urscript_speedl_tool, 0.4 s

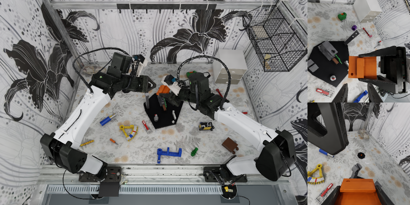R 46 632 447, -78 39 49, 45 -18 87, 52. L -17 585 439, 70 62 35, 71 -55 -45, 28. Camera 903, -1 86 52, 100 1 0

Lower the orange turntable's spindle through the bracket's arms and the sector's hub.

speedl(in_tool([-0.001, 0.000, 0.000, 0.00, -0.01, 0.00]), a=5) # right
rq_move(224) # right
speedl(in_tool([0.000, -0.001, 0.000, -0.01, 0.00, 0.00]), a=5) # left
rq_move(174) # left
